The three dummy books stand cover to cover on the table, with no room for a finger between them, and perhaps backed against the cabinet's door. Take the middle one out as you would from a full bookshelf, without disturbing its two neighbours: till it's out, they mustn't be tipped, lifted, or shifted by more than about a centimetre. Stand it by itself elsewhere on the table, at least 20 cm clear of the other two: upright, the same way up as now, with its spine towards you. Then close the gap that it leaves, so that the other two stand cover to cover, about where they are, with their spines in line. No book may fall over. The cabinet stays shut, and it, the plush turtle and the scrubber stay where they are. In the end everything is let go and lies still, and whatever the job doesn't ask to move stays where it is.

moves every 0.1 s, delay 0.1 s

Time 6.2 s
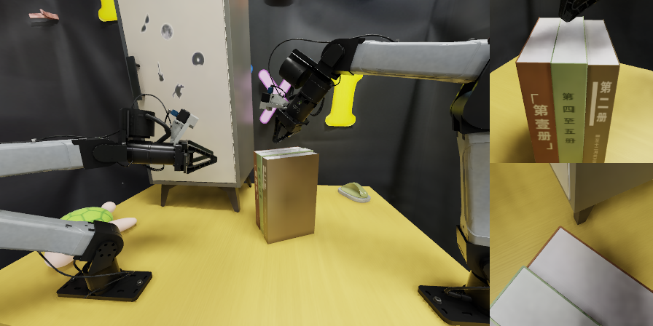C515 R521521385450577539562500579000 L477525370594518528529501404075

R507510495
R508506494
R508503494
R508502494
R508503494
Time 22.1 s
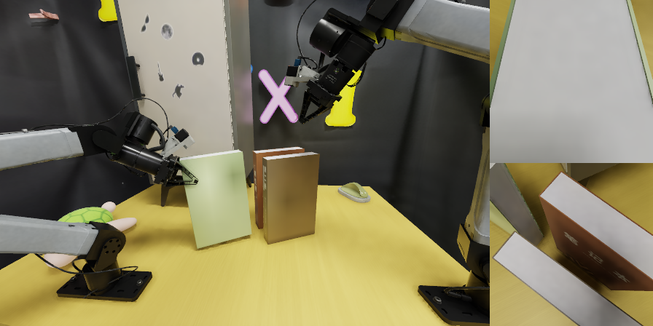C515 R537505373451578539562500578000 L464540369583551523528499404038

L501496498
hold
hold
hold
hold
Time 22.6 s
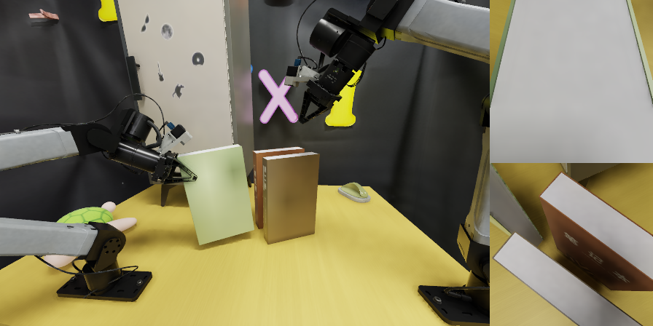C515 R537505373451578539562500578000 L464537368585548522525500403038

R500505495500502500540 L497502502499496503490
R499510491501504501540 L494502503498493504490
R500523481502507500540 L488501507498487507490
R502531473503509500521 L483499510498481507490
R505536472504512500512 L478497513499476506490
R507538477505514501500 L475497516500473504490
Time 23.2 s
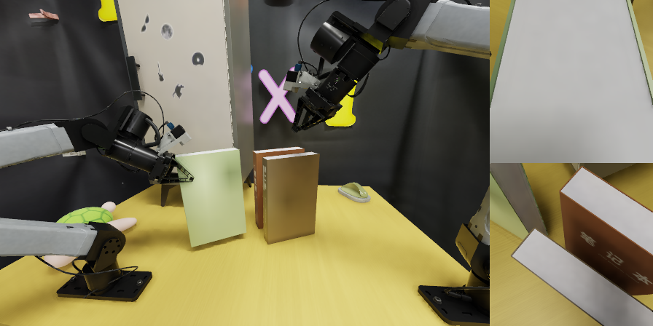C515 R534511367448574543564500577058 L460538368579554529535499406038

R508541482506516502500 L473498517500471502490
R508544486506516502500 L472498518500470500490
R508546491506517501500 L470499518499469500490
R507546496507517501500 L469499518499469500490
R507547500507517501500 L468499518499469500490
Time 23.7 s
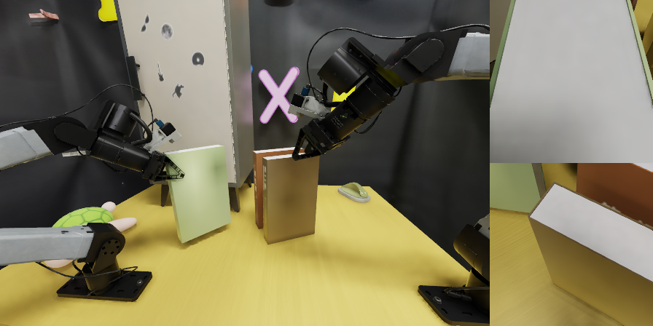C515 R532526357449567554572498569059 L451537371566555551561501421038

R508547502507516501500 L467496518500468500490
R509547504507516501500 L465495517501468499490
R509546505507516501500 L464494518502467499490
R510546507507515500500 L462494518503466499490
R509549508507515500500 L462494517503466499490
